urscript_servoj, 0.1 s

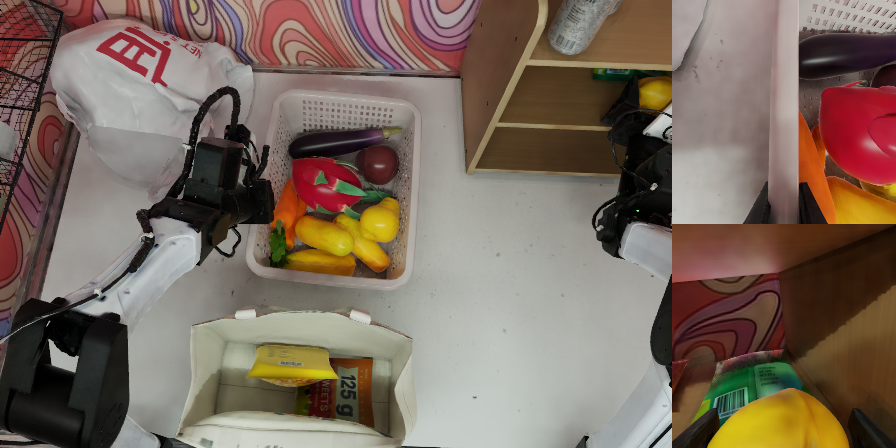R joints -12 120 65 62 4 5, 566 -439 212, 95 -29 12, -28 -95 -11, 80. L joints -14 100 62 -15 8 -16, 425 175 92, 55 -27 -79, -8 -96 27, 15. Camera 32 44 905, 39 1 -92, 4 -100 1
servoj([-0.2010, 2.1019, 1.1387, 1.0763, 0.0767, 0.0923]) # right
rq_move(29) # right
servoj([-0.2517, 1.7440, 1.0907, -0.2602, 0.1326, -0.2796]) # left
rq_move(213) # left

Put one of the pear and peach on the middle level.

servoj([-0.1948, 2.0126, 1.0097, 1.1150, 0.0941, 0.0963]) # right
rq_move(25) # right
rq_move(228) # left
